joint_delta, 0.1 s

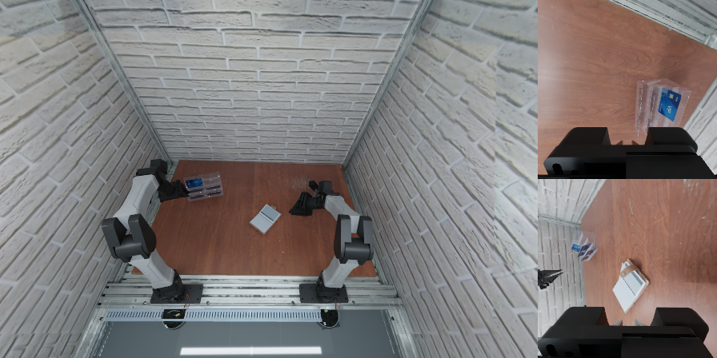R joints -4 100 63 -32 -48 17, 331 -189 109, 29 73 -62, -5 -63 -77, 19. L joints 11 103 91 -64 5 -93, 396 320 166, 26 -4 -96, 94 24 25, 14. Camera -118 -52 935, 62 -2 -78, -1 -100 2

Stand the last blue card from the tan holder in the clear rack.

done
